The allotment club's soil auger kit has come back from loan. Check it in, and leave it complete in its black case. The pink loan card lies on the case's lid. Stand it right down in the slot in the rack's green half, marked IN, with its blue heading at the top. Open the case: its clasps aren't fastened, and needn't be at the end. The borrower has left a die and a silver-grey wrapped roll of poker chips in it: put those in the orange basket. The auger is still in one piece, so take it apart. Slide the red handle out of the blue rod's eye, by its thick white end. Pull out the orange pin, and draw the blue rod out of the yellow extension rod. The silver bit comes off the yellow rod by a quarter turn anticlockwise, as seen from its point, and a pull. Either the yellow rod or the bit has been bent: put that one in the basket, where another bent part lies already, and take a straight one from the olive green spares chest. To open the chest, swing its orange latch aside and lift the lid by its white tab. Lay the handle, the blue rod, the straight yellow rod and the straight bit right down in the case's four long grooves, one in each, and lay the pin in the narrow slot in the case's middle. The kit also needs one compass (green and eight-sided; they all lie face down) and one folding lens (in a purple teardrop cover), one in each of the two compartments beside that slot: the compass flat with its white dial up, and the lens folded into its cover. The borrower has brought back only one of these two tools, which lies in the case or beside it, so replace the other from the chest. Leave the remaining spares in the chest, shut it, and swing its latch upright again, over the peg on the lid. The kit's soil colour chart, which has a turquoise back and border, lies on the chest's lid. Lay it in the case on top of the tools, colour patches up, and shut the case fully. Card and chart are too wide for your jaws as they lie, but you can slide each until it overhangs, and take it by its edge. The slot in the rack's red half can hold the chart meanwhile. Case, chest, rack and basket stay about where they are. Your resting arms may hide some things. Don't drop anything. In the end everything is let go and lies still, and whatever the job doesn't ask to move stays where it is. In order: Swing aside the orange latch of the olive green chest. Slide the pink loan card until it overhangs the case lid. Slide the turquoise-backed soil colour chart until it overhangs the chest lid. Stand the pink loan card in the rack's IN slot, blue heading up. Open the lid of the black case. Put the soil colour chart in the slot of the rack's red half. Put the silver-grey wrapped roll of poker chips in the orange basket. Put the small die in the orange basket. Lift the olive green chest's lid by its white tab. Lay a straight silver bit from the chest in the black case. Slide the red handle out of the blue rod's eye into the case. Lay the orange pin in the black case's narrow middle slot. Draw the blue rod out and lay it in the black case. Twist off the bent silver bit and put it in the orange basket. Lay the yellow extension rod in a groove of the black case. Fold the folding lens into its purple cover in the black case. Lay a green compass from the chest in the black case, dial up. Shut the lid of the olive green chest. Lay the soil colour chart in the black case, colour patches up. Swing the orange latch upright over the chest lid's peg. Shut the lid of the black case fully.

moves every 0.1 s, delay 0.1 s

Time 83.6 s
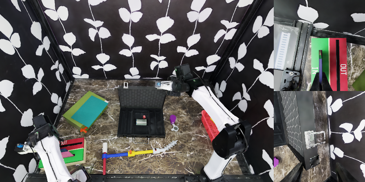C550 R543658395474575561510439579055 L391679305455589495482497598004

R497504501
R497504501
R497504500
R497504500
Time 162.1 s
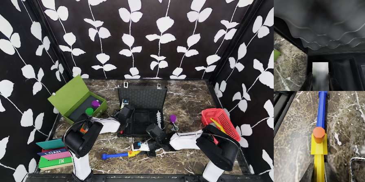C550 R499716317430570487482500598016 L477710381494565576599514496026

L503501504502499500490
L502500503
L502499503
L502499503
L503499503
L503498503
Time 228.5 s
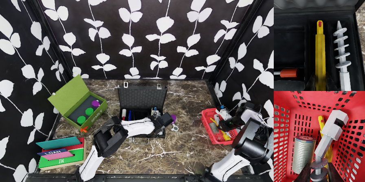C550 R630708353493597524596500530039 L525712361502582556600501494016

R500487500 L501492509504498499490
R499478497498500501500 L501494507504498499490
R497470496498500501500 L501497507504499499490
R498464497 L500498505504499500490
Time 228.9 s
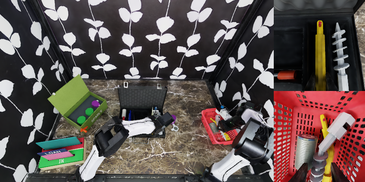C550 R630705353491597521596502530039 L526713362503582557600500495016

R497464495 L499496504503499500490
R497465495 L497495503503499500490
R498470496 L497495503503499501490
R499474498 L496495502503499501490
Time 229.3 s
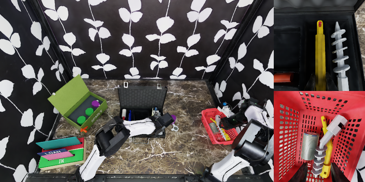C550 R629699352490597520595503530039 L527714362503582558600500495016

R501477500 L497494502503499501490
R502478501 L496494502503498501490
R502479501502501498500 L496494502503498501490
R502480501502500498500 L496494502503498501490
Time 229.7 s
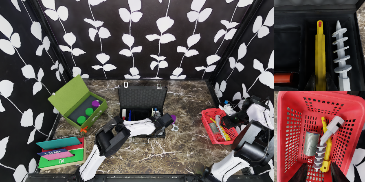C550 R629694352490597520595504530039 L526714362503582558600499496016

R501483501502500498500 L495494503503499501490
R503484503503500497500 L495494503502499501490
R504486505504500496500 L495493503502499502490
R504487504504501496500 L497492502
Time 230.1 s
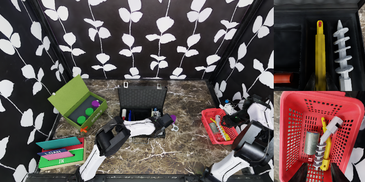C550 R629693352490597520595504530039 L526715362503581558600499496016

R504487504504501496500 L497492502
R505487504504500496500 L497493502
R504487503504500496500 L498493502
R504487503504500496500 L500493501
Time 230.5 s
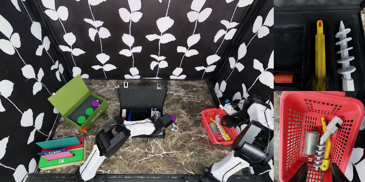C550 R629693352490597520595504530039 L525715362501581559600502497016

R504488503503500497500 L502493501
R504492503 L502493501
R503496502 L502494501
R501500500 L502494502
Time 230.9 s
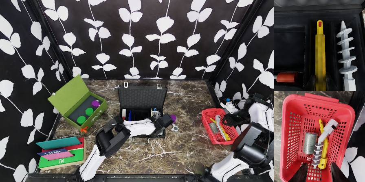C550 R630690353492597524595500530039 L524715362500581559600502497016

R500502499 L502495501
R500502499 L502495501
L502495501
L502496501
L502496501
L502496501
L502497501
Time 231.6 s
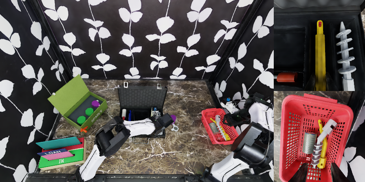C550 R630689353493597524596500530039 L525714362500581559600502497016

L501498500
hold
hold
hold
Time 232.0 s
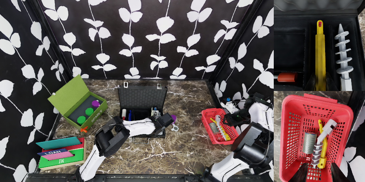C550 R630690353493597523596500530039 L525713362501580559600501497016

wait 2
L500502500500500500514
L500502500500500500508
L500502500500500500506
L499502499
L498503499
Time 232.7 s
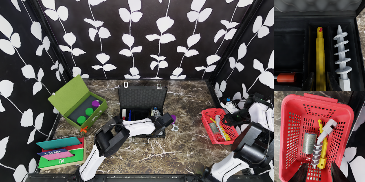C550 R630690353493597523596500530039 L526713363502580560600500497024

L498503499
L498503499
L498497499
L498492499
R494499500500504500500 L496483498
R487499500501508500500 L495475496498500503500
R479498500501514500500 L488466496497500503500
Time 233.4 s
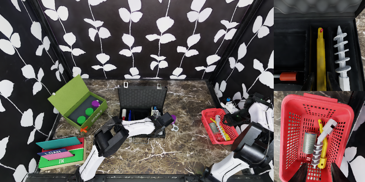C550 R630690353493597523596500528039 L525711362501580560600501497024

R473497499501518499500 L482461497496499503500
R478494500502518498500 L479469496495499503500
R478494500503521498500 L471476495492499502514
R476496500503523498500 L462484495489499502514
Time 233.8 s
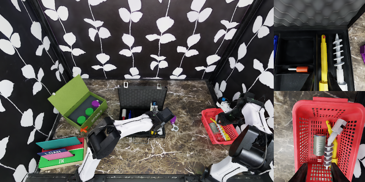C550 R621690353495597522599502516039 L522698362501580560600501497026

R478498499503521499500 L464492494489500502509
R480498500503521498500 L461496492487500502500
R482499501504522498500 L461499489486501501500
R481500500503523498500 L456500488485501501500
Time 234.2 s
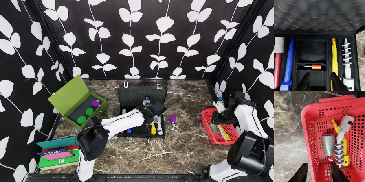C550 R613690352500598522600501496039 L510690363501584554600499500037

R486499501504517498500 L467502489488501501500
R488499501504517498494 L468501490488501501505
R487500501504518498494 L467503489487501501505
R482501500504519498500 L458504488485501501500
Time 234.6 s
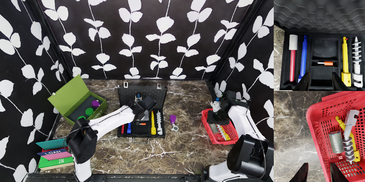C550 R606690352504598522598500482034 L499687362501588548600498501042

R486500501504515498500 L465504490488500501500
R483501500504519498500 L466503490489501500510
R478503500504523498500 L466505490488502500510
R480503500504519498500 L472507490489502500505
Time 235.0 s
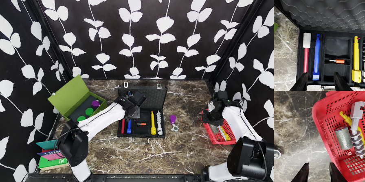C550 R600691352506598521596500470033 L489684363500590543600498504049

R483502500504520498500 L467506492488500500500
R487502500505522498500 L466506490488500500500
R484503500505523497500 L459507488486500499500
R488503500504518498500 L468507489488500499500
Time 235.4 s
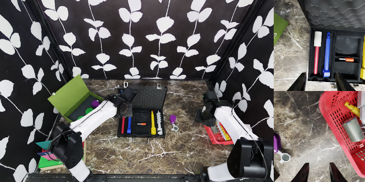C550 R591692352510597520589500454033 L475683363499593537600498507051

R488504500504517498500 L469507488488502499505
R487506500503517498500 L469508487487503499505
R481508500502517498500 L462508486485503499500
R486508500502514498500 L469507488487502499500
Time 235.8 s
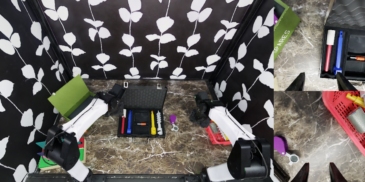C550 R584693352513597520582501443033 L463682363499595531600499509056

R484508500502517497500 L470507488488502498510
R480508501502520497500 L470506490489501497510
R483507501502517497500 L477505491491501497505
R485506502503518498500 L472505492490500497500
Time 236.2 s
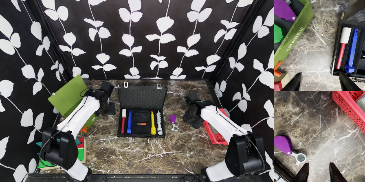C550 R576697352516597517575500433033 L451683363497597524599500512065

R487504502504520497500 L471506492489501497500
R484504502504521497500 L465506493488501497500
R487504501503516497500 L472505495490501497500
R489505500503517497500 L474509497490501496500
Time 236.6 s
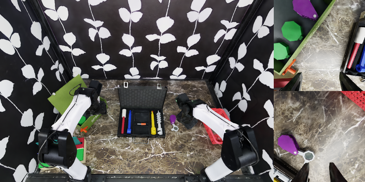C550 R570699352518597516565500424033 L441683362497598519599501514065

R488505500503518497500 L473515497489500496500
R483507501502519497500 L466517499488498496500
R487506500502516497500 L473515499490498496500
R490507499502517497500 L476515499490499496500
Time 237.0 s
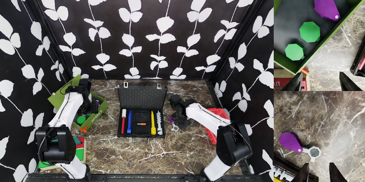C550 R563702353520597513551501414033 L428685362496599513598502518065

R492506498502516496500 L478516498491500496500
R491506499502515496500 L477517498491499496500
R492506499502513496500 L480517497491499495500
R496504498502511496500 L487514498492500495500
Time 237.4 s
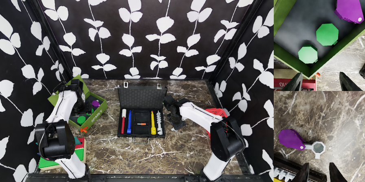C550 R558704352521597510540501408033 L419687362495600508598503520065

R498503498502509496500 L491512499493500495500
R499502499501507496500 L494512499493500495500
R500502499501506496500 L495512498494499495500
R501502499501505496500 L495512498494499495500
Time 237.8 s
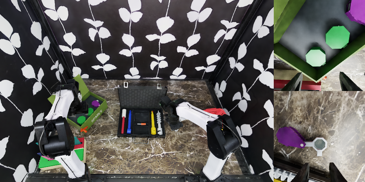C550 R556705353522597509533502406033 L415688363495600506598504520065

R501502498501504496500 L495512498494499495500
R500502498500504496500 L495512498494499495500
R501502499500503496500 L496512498494499495500
R502501499500502496500 L499511498494499495500
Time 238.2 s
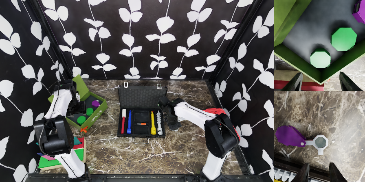C550 R554706353522597509530502405033 L412689363495600505598504521065

R504500498500500496500 L502510499495498495500
R505500498500500496500 L504509498495498495500
R505499498500500496500 L504509497495498495500
R505499498500500496500 L504509498495499495500
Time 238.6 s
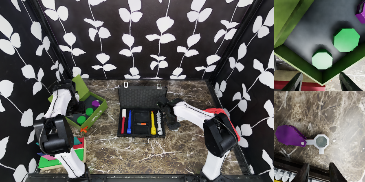C550 R554707353523597509529502404033 L411690363495600504598504521065

R504500498500500496500 L504509498495499495500
R504500499 L504508498496499496500
R503500500 L503505497497499497500
L502501498
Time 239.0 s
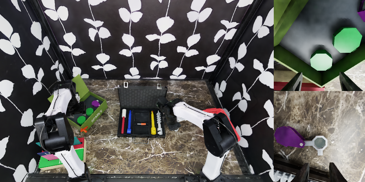C550 R555706352526596508529501404033 L412692363498600501598502521065

hold
hold
hold
hold
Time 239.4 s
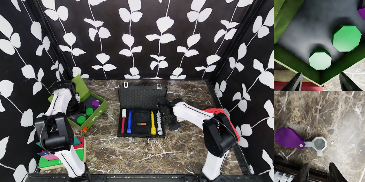C550 R555706352526596509529500404033 L412692362499600500598501522065

R498508502501499501495
R496515503502498502495
R496521503502498502500
R497524501502498501500
R497522500501497501500
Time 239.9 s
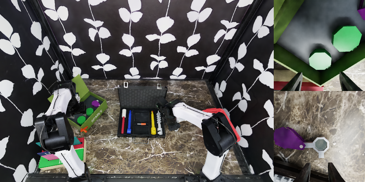C550 R555710353526596509529501404029 L412692363499600500597501522065

R497515501501498501500
R497513501501498501500
R498512500
R499514499
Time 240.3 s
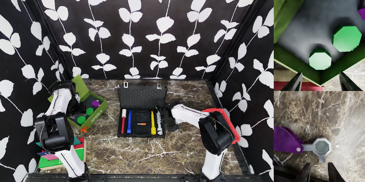C550 R554714353526596510530502405029 L412692363499600500597501522065

R500514497
R500514496
R500511496499498500500
R500508496
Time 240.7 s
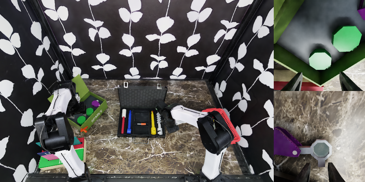C550 R555716352526596510530502405029 L412692363499600500597501522065

R500506497
R499504498
R499504498
R499504497
R499504497
R499504498
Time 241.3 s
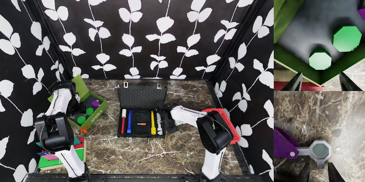C550 R555717352526596509530501405029 L412692363499600500597501522065

R499502499500498500471
R499501500500499501471
R500500500500500500489
R500500499500500500490
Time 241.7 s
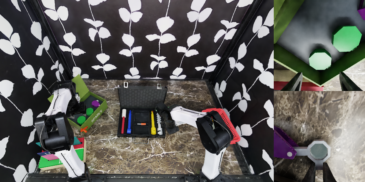C550 R555718352526596510532501405011 L412692363499600500597501522065

R500500499500500500490
R500500500500500500490
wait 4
R501492499500498501490
R502485497499496501490
R506485494499490501490
R509486492500484501490
R511489490500478501490
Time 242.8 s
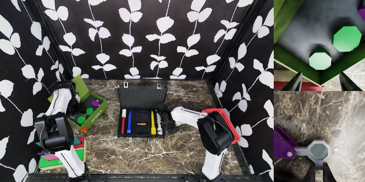C550 R555717350526596510537500407011 L412692363499600500597501522065

R510492494501475502490
R509493498502473503490
R509493500503472503490
R506493500504473503490
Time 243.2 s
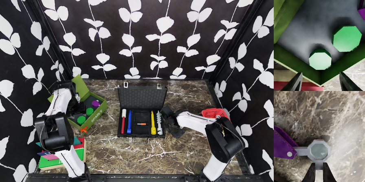C550 R561716344523596514561497421011 L412692363499600500597501522065

R504493500505475503490
R498493494505483503490
R494494487504490502490
R489493482504496502490
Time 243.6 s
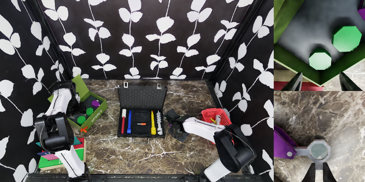C550 R563716341519596518575498434011 L412692363499600500597501522065

R485493478504500502490
R487493476503502502490
R490494474503503501490
R492494473502500501490
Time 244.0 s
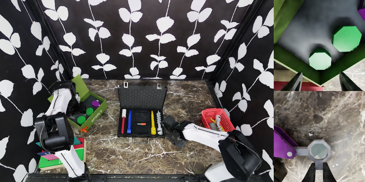C550 R558716333517596520579499438011 L412692363499600500597501522065

R493494472502497501490
R493494476502492501490
R492494480503489501490
R488495485502483501490
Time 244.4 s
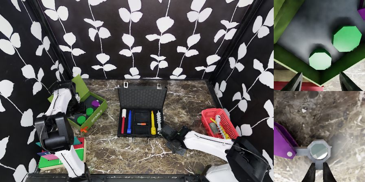C550 R556716323515596522583499445011 L412692363499600500597501522065

R486495489502479501490
R481494496502476501490
R477494501502473502490
R470494507503473503490
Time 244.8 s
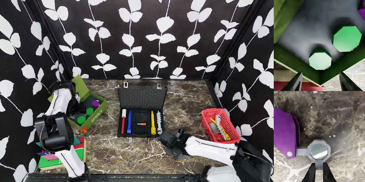C550 R552716318512596524594497466011 L412692363499600500597501522065

R467494511503474504490
R469494512502480505490
R470493516502484506490
R471491518503486506490
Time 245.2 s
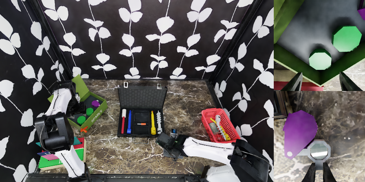C550 R548717318508597525599495485011 L412692363499600500597501522065

R475491516503489506490
R479491517503492506490
R483491518503494506490
R484491519503496506490
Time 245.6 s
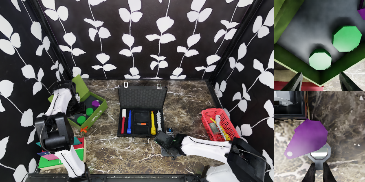C550 R545717320505597525600496496011 L412692363499600500597501522065

R486491520503497506490
R488491520503499506490
R489491521504499506490
R489491518504501506490
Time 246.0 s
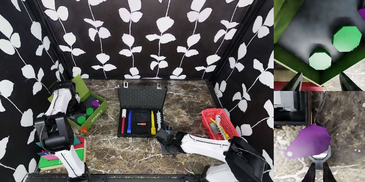C550 R545717322504597524600496499011 L412692363499600500597501522065

R489491516504502506490
R488491514504502505490
R488491514504502505490
R488491514504502505490
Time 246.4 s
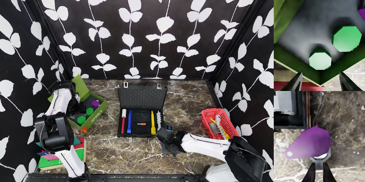C550 R546717323504597524600496499011 L412692363499600500597501522065

R488491513504502505490
R488491513504502505490
R490491512504502505490
R493494509503502504490
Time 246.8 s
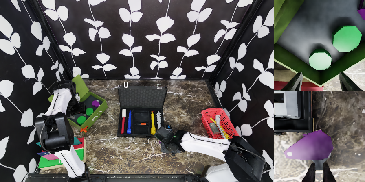C550 R544716325502597525600498499011 L412692363499600500597501522065

R497497505502501502490
R499499502
hold
hold
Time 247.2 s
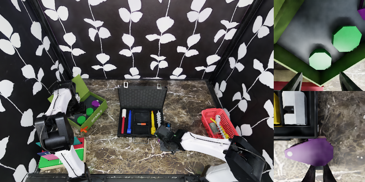C550 R543715327500596527600500498012 L412692363499600500597501522065

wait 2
R500492495 L499507503502499500494
R500485490 L498513506503499500494
R501470490500499499490 L498521505
R504460490499498498490 L499527501
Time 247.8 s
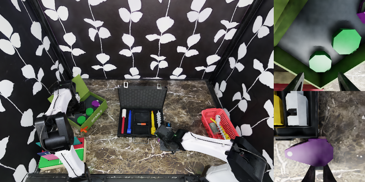C550 R541711327498596529600503497011 L412693364499600502597501522060

R507467490497498496490 L500524499
R503477499497493495490 L500521499
R498487508497488494490 L500517499
R490488517498484494490 L500517498
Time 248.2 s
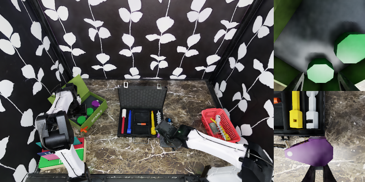C550 R539700328495595531600506499011 L412699364499600503597501522060

R484491525499480495490 L501516496498499499500
R481495527499477496490 L501515495
R482499523498477497490 L501513494497499499500
R479502524498476498490 L501511492497499499500
